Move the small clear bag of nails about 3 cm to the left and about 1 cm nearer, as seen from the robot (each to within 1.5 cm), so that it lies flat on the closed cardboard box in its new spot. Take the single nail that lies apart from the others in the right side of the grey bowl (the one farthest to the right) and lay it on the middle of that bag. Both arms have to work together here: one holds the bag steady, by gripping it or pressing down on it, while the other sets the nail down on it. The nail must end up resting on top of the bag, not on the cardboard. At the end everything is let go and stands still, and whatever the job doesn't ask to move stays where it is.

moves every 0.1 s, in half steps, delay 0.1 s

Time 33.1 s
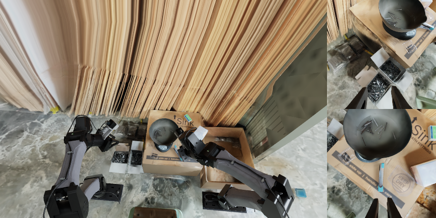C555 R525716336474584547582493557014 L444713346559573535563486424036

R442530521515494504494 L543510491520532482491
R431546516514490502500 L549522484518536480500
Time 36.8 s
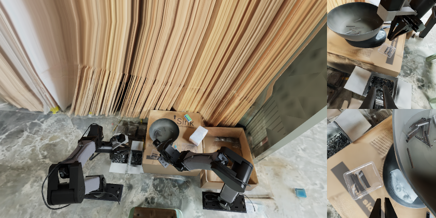C555 R502746341464580549570488570007 L459727341582554516523493403012

R496516502
R496508502
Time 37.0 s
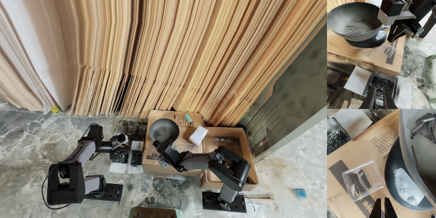C555 R502748341464580549570488571007 L459727341582554516523493403012

R492502501
R488504497
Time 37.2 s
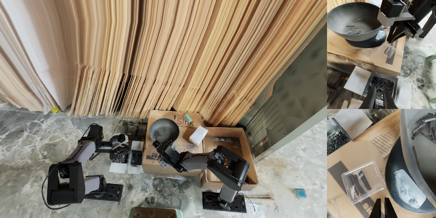C555 R501748341463579549570488571007 L459727341582554516523493403012

R477504495
R469502493
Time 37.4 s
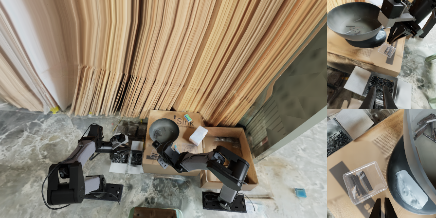C555 R500748340463579550569488571007 L459727341582554516523493403012

R473502495
R475502497
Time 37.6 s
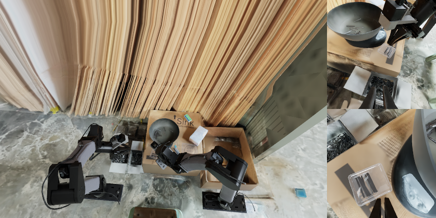C555 R497748340462578550568487572007 L459727341582554516523493403012

R480502498496506498500
R480502498496506498500
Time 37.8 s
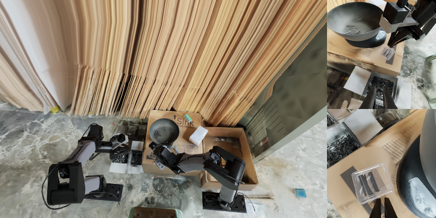C555 R495748339462578550568488572007 L459727341582554516523493403012

R484502498496506498500
R488504497496506498500
